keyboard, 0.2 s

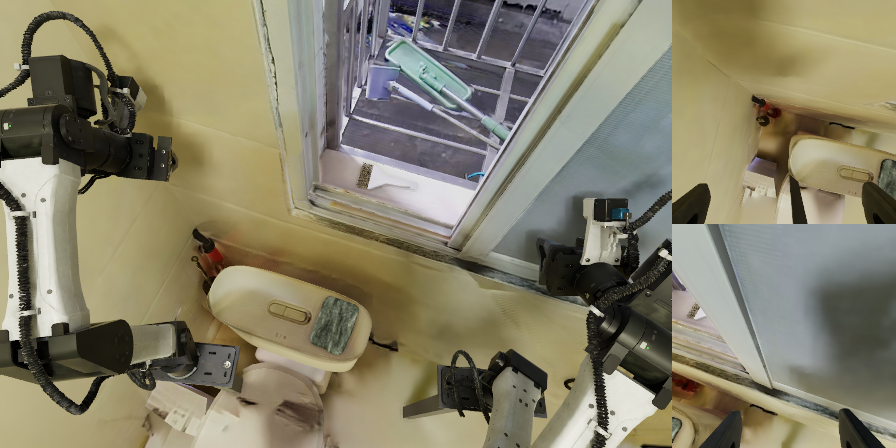R 360 575 261, 1 57 82, 100 -1 -1, 58. L -313 561 407, 6 87 50, 99 -1 -11, 94. Camera 869, 1 89 46, 100 -1 0

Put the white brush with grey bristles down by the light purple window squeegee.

R> a26 f14 s2 k2 q3 l2
